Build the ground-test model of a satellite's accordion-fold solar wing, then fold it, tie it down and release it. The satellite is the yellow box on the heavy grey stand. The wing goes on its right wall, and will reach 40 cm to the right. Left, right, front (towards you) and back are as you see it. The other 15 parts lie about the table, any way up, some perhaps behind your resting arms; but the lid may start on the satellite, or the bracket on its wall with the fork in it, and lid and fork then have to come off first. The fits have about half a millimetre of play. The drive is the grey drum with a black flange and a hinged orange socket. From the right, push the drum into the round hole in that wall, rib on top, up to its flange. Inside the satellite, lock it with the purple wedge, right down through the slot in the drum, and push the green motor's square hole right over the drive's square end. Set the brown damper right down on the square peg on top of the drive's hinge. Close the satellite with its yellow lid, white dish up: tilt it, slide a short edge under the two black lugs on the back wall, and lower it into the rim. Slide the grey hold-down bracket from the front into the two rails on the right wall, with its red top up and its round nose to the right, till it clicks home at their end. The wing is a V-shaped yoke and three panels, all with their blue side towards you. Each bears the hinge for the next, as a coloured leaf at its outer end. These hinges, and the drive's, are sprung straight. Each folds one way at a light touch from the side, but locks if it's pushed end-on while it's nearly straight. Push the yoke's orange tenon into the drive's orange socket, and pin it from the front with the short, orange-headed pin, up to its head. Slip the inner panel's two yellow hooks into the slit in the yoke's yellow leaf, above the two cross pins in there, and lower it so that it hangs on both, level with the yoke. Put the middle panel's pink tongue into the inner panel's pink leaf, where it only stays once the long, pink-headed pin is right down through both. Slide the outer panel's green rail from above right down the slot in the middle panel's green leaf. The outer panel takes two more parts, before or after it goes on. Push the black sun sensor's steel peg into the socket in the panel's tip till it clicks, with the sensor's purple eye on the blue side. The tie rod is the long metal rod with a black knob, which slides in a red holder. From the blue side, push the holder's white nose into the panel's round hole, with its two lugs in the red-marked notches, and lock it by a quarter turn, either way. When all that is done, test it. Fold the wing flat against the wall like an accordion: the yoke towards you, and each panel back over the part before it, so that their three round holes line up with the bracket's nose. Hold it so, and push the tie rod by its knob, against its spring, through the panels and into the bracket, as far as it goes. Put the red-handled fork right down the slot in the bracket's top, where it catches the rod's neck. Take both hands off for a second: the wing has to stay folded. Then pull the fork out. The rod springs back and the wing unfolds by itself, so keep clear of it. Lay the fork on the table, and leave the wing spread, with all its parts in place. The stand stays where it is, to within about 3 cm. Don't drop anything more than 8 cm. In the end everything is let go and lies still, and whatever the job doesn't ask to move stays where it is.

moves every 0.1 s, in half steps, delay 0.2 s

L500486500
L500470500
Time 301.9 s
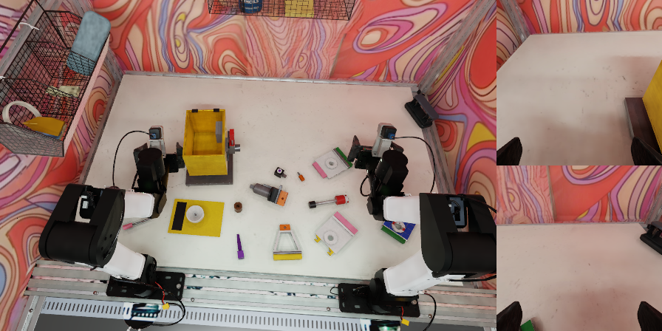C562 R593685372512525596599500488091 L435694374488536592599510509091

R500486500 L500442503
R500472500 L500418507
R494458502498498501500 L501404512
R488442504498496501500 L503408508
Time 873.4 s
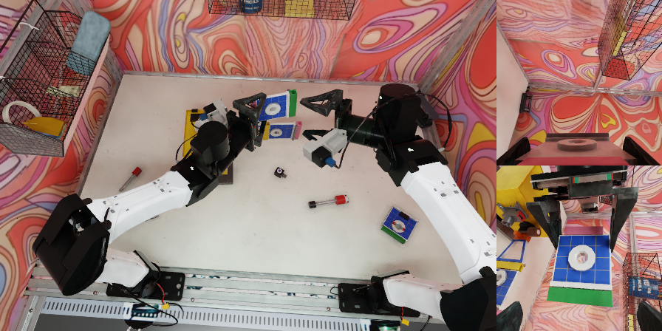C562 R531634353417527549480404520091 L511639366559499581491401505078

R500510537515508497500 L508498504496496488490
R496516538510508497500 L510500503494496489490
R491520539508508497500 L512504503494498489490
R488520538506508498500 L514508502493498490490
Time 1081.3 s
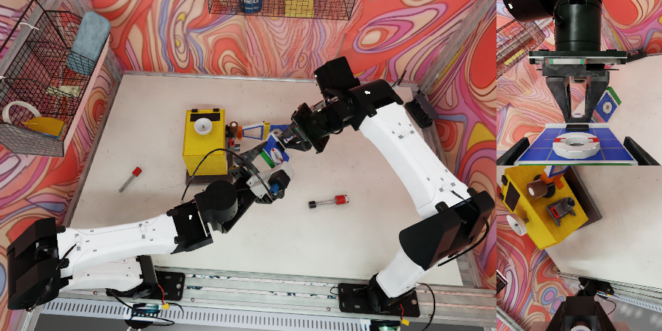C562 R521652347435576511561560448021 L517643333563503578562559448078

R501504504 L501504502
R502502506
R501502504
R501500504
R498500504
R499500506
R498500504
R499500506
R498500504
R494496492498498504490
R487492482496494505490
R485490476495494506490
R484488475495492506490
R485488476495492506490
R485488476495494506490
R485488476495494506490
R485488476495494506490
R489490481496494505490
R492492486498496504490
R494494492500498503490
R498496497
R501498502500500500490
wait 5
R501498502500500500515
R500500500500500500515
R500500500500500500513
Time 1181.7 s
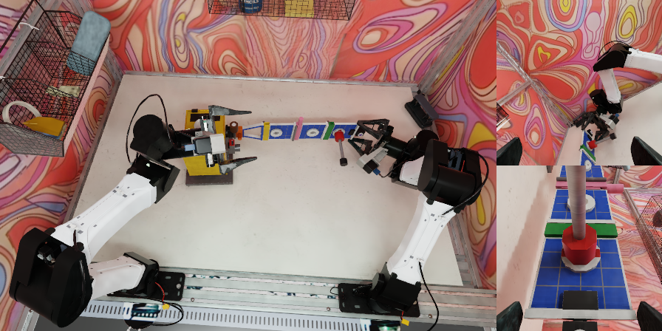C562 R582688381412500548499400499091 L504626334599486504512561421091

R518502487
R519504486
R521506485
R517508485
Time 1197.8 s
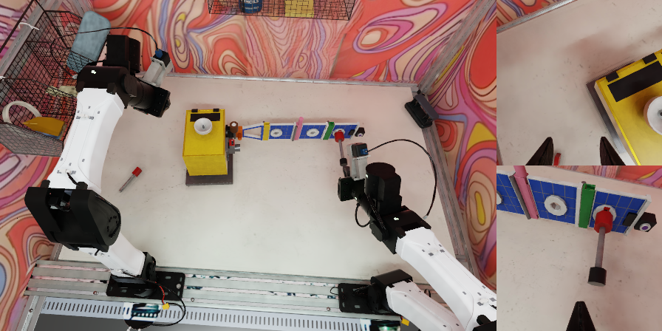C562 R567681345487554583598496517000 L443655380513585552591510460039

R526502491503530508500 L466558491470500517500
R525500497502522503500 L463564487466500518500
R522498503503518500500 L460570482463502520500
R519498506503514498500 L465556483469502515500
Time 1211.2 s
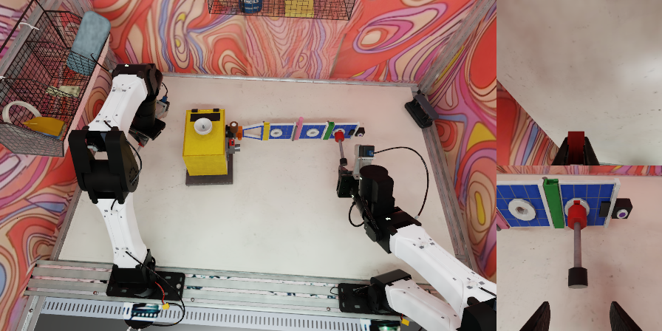C562 R572685348499551586600502499048 L422687370470595492588524459011

R498514497 L525434551546482506490
R498512497 L527428550550480503490
R498512497 L519440543542482504490
R498514497 L525430544546482501490
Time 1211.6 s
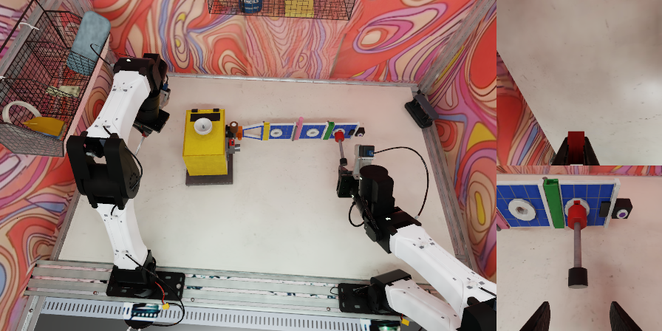C562 R572685348499551586600502499048 L427679373469595504590531469011

R498514497 L527422547549480499490
R498514497 L524434542544482500490
R496514495 L527424540548482497490
R496514495 L528418539551480495490
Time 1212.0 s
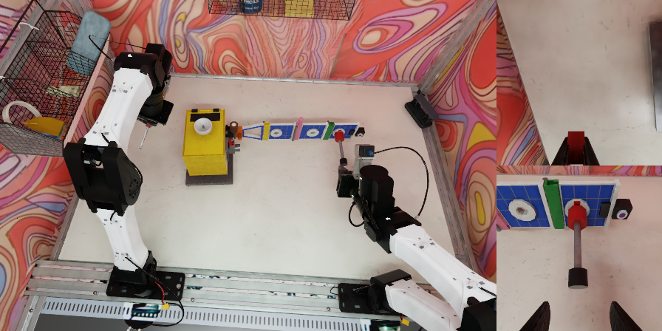C562 R572685348499551586600503499048 L431671377469593517592534480011

R499514496 L523428538546482496490
R499514496 L530420540550482493490
R499514496 L535416541552482489490
R499514496 L530428540547484490490
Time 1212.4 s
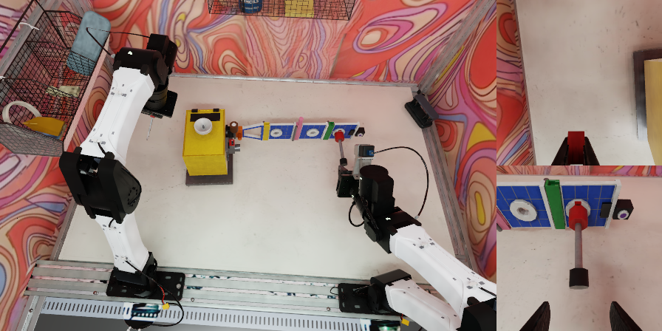C562 R571684348499551586600503500048 L436662378470590530594534491011

R499514496 L546436546547488490490
R499514496 L559448553548490492490
R501514494 L571456559548492492490
R501514494 L582464561546494491490
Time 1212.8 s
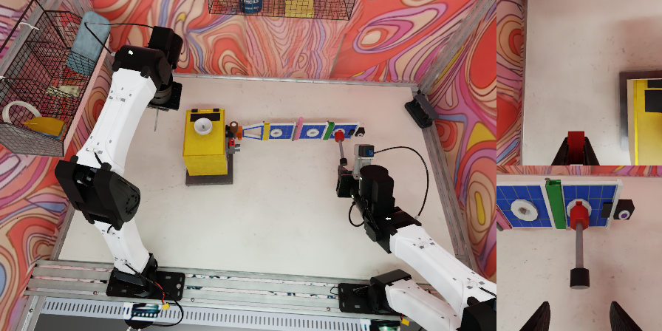C562 R571684348498551586600503500048 L443654380472586542595531500011

R501514494 L580472558546494491490
R501514494 L583478558543496491490
R501514494 L558486552535494494490
R501514494 L560482548536494491490
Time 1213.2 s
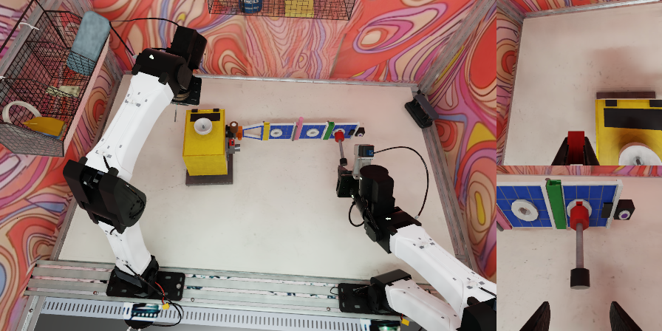C562 R571684348498551586600503500048 L456651385476580556596527502011

R502514496 L567488547534494489490
R500510497 L583492546536496488490
R502506499 L568492542530496490490
L568496539532496489490
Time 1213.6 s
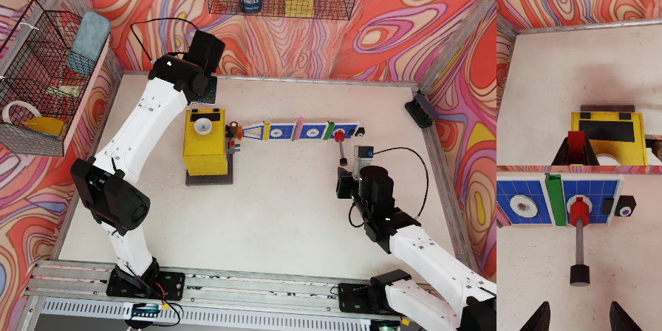C562 R571686347498552585600503501048 L466649387480574564597523504011

L572498537531494487490
L588500535532494486490
L574496533528496487490
L576498529528496484490
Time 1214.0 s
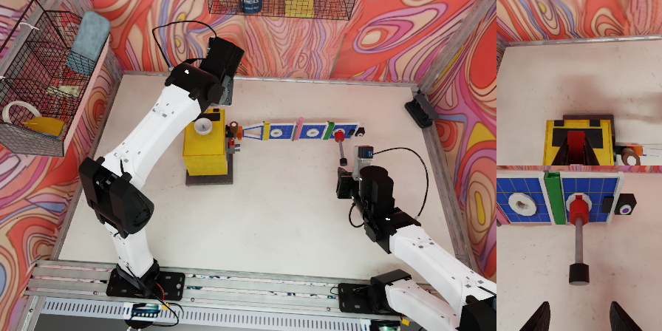C562 R571686347498552585600503501048 L477648388485568571598519503011

L575500524530494483490
L587500520531494482490
L573498521528496484490
L570500521527496483490
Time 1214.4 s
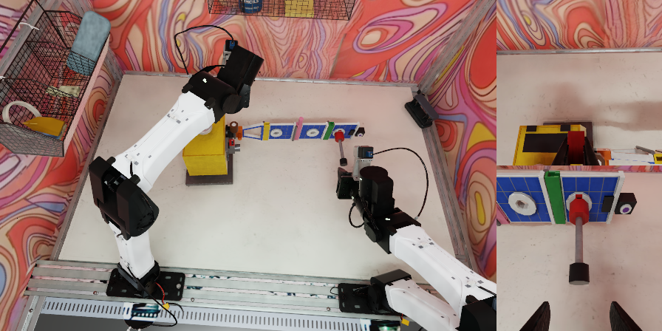C562 R571686347498552585600503501048 L488648388490563577599513502011

L557506520524494482490
L557508517523492483490
L558506514523494483490
L547504517519494486490
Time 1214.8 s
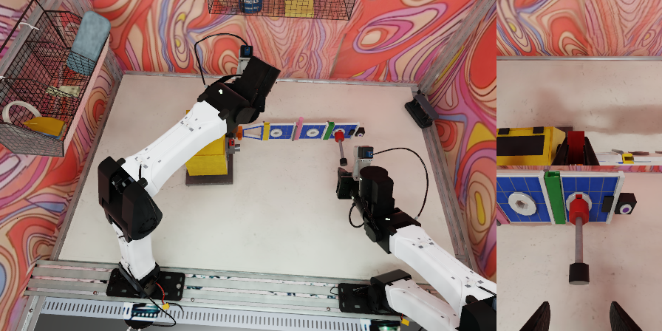C562 R572686347498552585600503501048 L498648386495558582600507501011

L531514522516492488490
L521520525514492492490
L517526523512492493490
L518528521512494493490
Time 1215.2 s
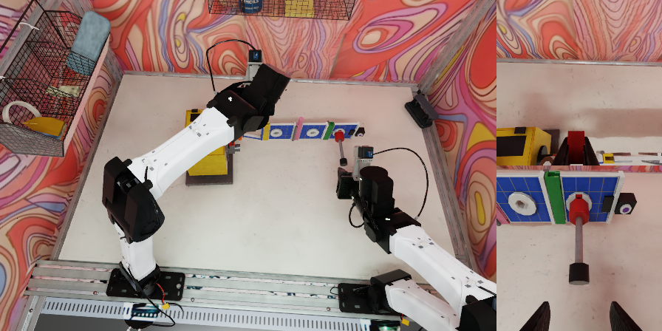C562 R572686347498552585600503501048 L503649385498554584600503500011

L520524520512494493490
L520520520513494491490
L519516519513494491490
L516512518511494492490
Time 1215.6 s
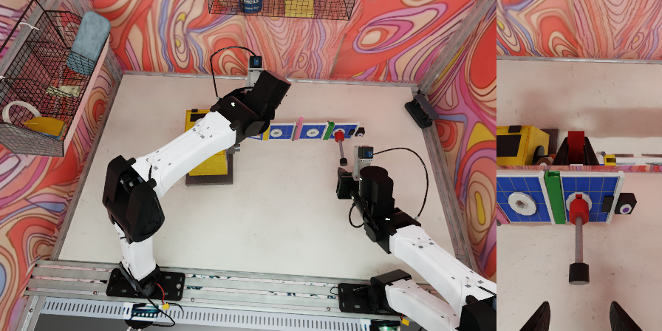C562 R572686347498552585600503501048 L504653385497554584600503501011

L514506519512494493490
L514500519512494493490
L513502518512494493490
L513504518511496494490
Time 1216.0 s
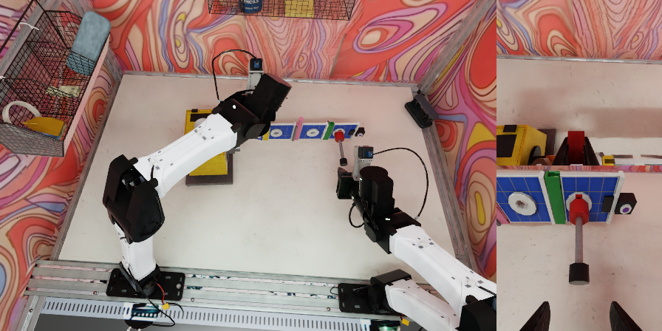C562 R572686347498552585600503501048 L504654386498554584600502501011

L512504516511496494490
L512502516511496494490
L512502516511494494490
L512500516511494494490
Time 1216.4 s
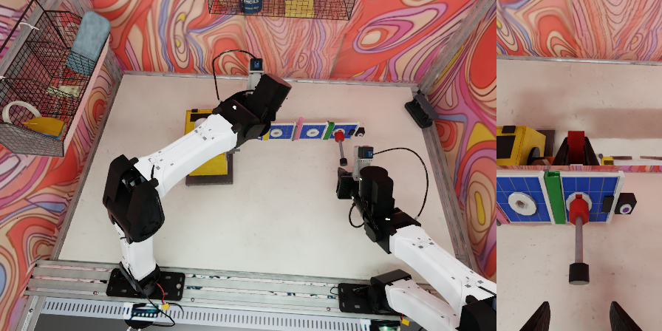C562 R572686347498552585600503501048 L505654386498553585600502501011

L512500516511494494490
L512500516511496494490
L512500516511496494490
L512500516511496494490
L510500517509496496490
L510500517509496496490
L511500514509496496490
L511502514509496496490
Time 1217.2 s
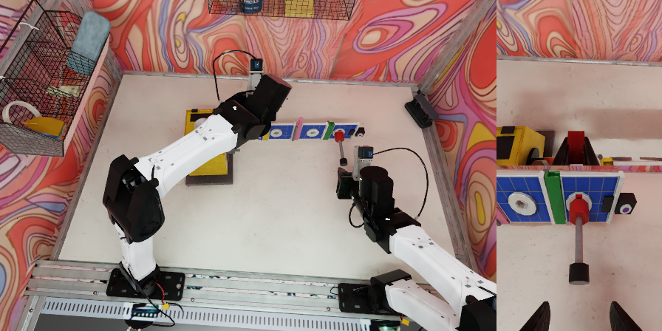C562 R572686347498552585600503501048 L505654386498553585600502501011

L511502514509496496490
L511504514506496495490
L509504513506496495490
L509502513506496495490
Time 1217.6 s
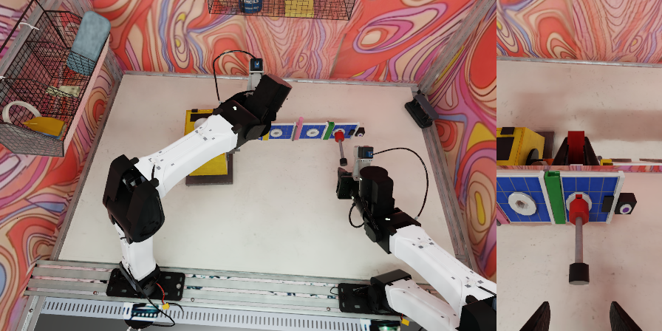C562 R572686347498552585600503501048 L505654386498552585600501502011

L509502513508496497490
L509502513508496497490
L509502513508496497490
L511504514506496495490
L511504514506496495490
L509502513505498496490
L508498511506498495490
L507496510506498495490
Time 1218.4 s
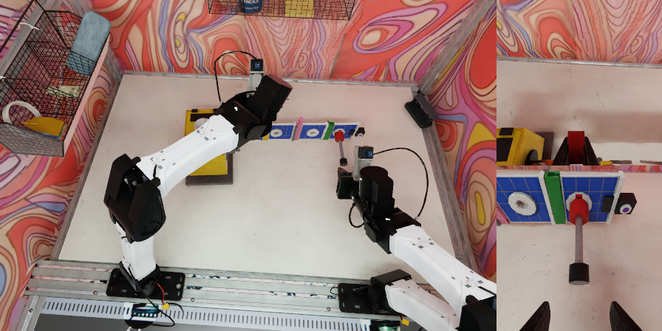C562 R572686347498552585600503501048 L505655387497552586600502502011

L507496510506498495490
L507498510505498496490
L507498510505498496490
L506498508505498496490
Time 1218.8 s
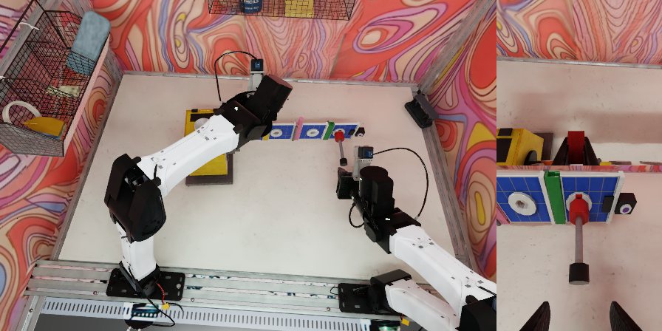C562 R572686347498552585600503501048 L505655387497551586600501502011

L506498508505498496490
L506498508505498496490
L506498508505498496490
L506498508505498496490
L506500508505498496490
L505500506
L504502505
L502504503
L501504502
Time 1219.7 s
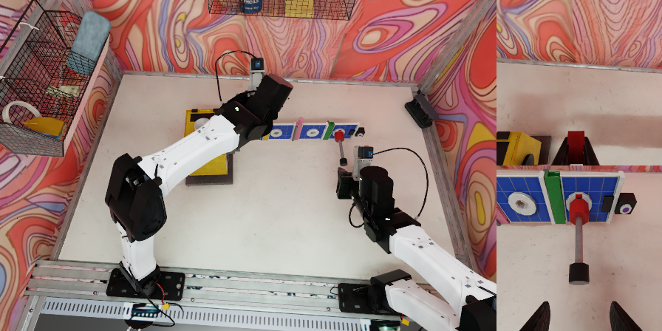C562 R572686347498552585600503501048 L506654388497550587600500503011

L501504502
L501504502
L503504500
L503504500
L501504502
L501504502
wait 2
R498506511
R498512521
R499516528
R497508532
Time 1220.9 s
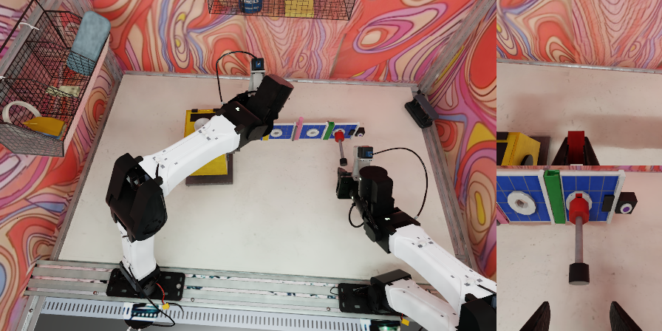C562 R572687348498553585600502501048 L506654388497549587600500503011

R494494529506498501500
R494488529508498501500
R494482529508498501500
R494480529508498501500
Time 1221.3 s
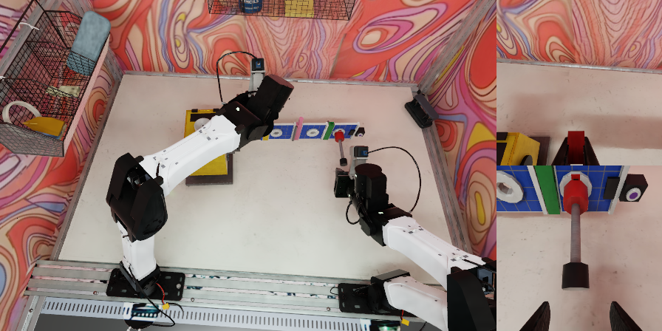C562 R572693350499556583600501500048 L506654388497549587600500503011

R494480529508498501500
R493476530510498503500
R493476530510498503500
R493476530510498503500
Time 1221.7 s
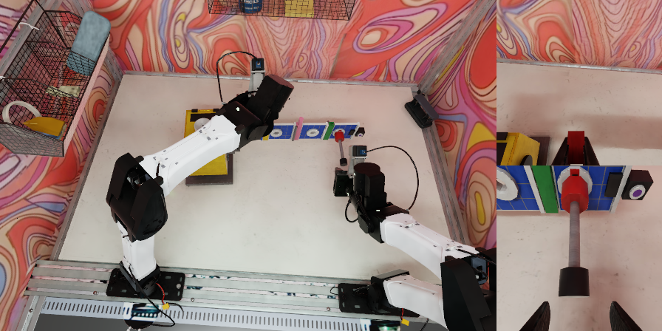C562 R572695352500557582600501500048 L506654388497549587600500503011

R492474526510498503500
R492474523510498503500
R493472520510498503500
R493474518508498501500
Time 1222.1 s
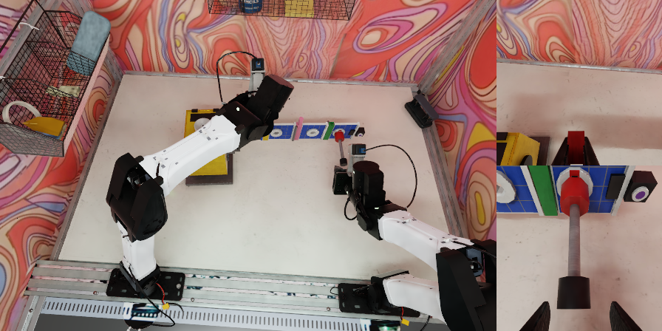C562 R572695353500556583600501500048 L506654388497549587600500503011

R493476518507498502500
R495478516506498501500
R495478516506498501500
R495476516506498501500
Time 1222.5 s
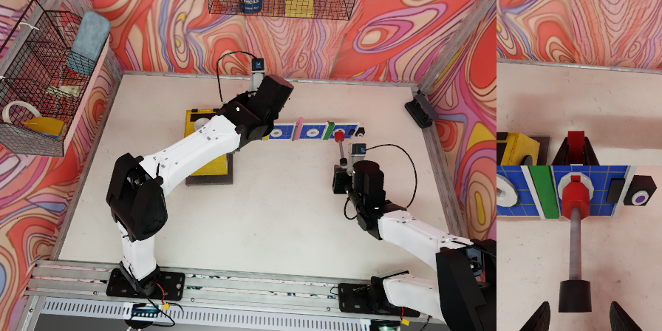C562 R572695354499555583600501500048 L506654388497549587600500503011

R495476516507498502500
R493478515507498502500
R493478515506498501500
R493478515506500501500
R493478515
R493478515
R493478515
R493478515
R497482512
R499492506
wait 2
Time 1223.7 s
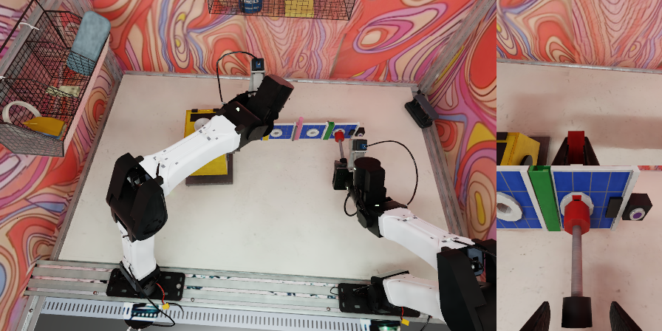C562 R572692356499553585600502500048 L506654388497549587600500503011

hold
hold
R499502498500498500460
R499502498498498501460
R499502498498498501472
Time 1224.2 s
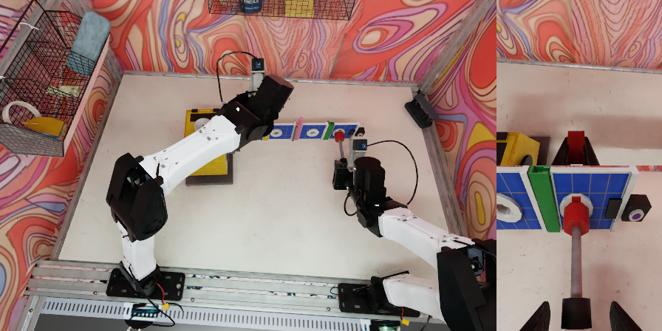C562 R572691356499553585600502500038 L506655388497549587600500503011

R499502498498500501482
R499502498498498501482
R499502498500498500482
hold
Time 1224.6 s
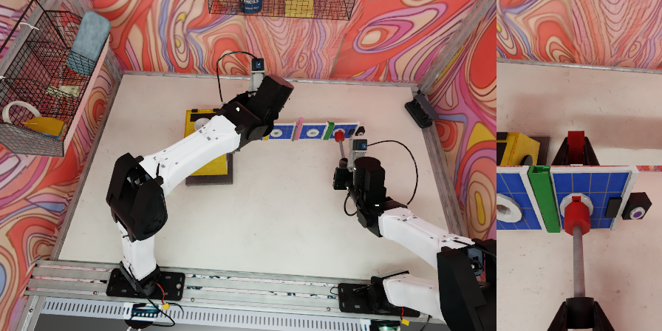C562 R572691356499553585600502500019 L506655388497549587600500503011

R496502498
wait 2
R499500506500502500490 L500510497
R497498512 L500518497
R495498516500504500490 L500524497
R493498518 L503520498
R492498516500506500490 L504516499
R490498517500508503490 L504514499
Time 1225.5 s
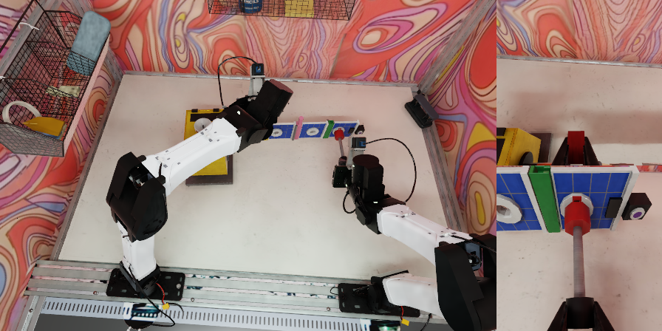C562 R572691358500553585600501499019 L506659387496551586600501503011

R487498517500510503490 L506512498504500495490
R485498516500510503490 L506510498504500495490
R481498514501514504490 L507506500504500495490
R475498513499514506490 L506504501504500495490
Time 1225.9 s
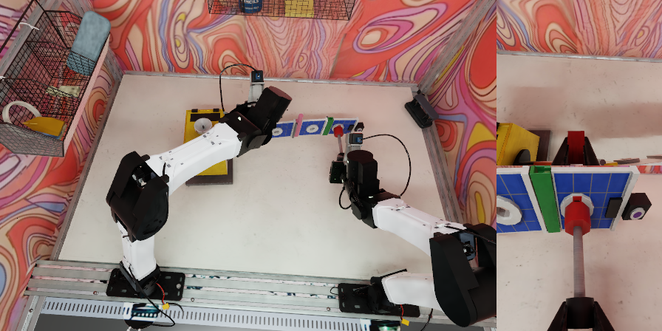C562 R571691361504553585600500495019 L505664387496551586600502503011

R468498511499518506490 L506498501504500495490
R464496509499518506490 L504496499
R461496504501520504490 L504494499
R458496501501520504490 L504492499
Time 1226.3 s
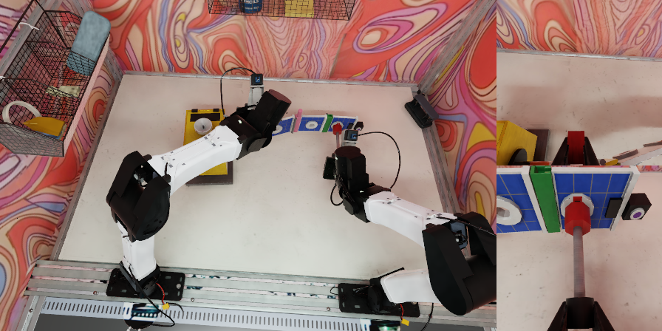C562 R568691363512553584599499486019 L505666387497551586600501503011

R456496498501518504490 L504492499
R453496497500516507490 L504492499
R454496494500512507490 L504492499
R451496491500510507490 L504492499
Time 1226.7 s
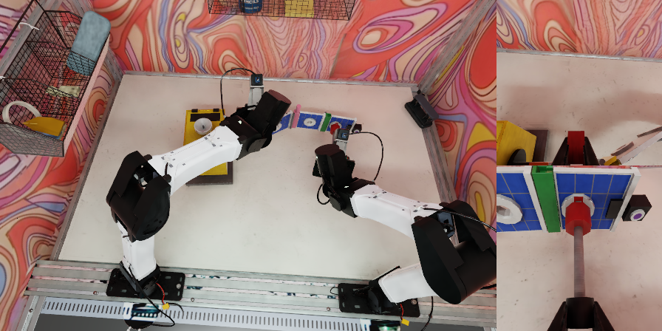C562 R564691363522553582597498475019 L506666387497551586600500504011

R449496488500508507490 L504492499
R446496488500506507490 L504492499
R445496483500500507490 L503492500
R444498482502496509490 L502494499
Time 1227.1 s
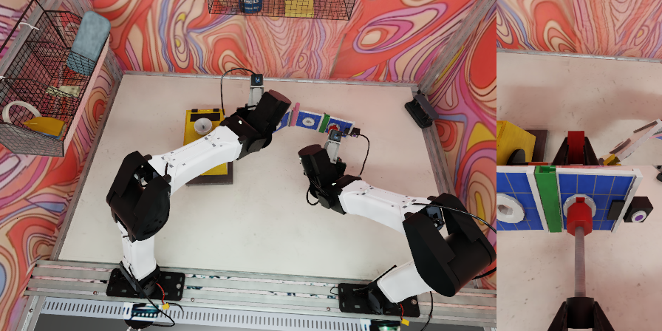C562 R560691362530553579594498466019 L506666387497551586600500504011

R446498478500484507490 L503492500
R446498478500476507490 L503494500
R450496482499474508490 L502494499
R454496482499468508490 L502492499
